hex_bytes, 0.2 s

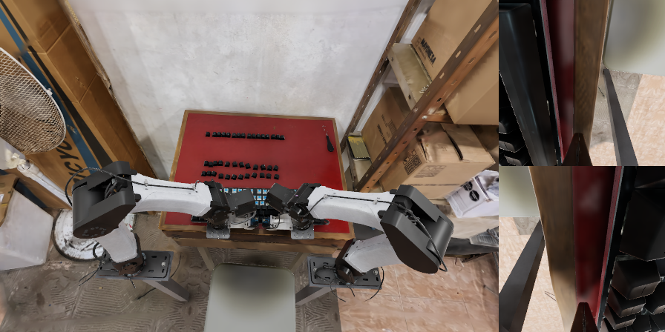R 185 824 287, 20 97 11, 3 -12 99, 0. L -75 824 287, -4 99 12, -1 12 -99, 0. Camera 843, 2 85 53, 100 -2 0

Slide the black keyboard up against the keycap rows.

800800800800800800FFF7FE806803800800800FFF
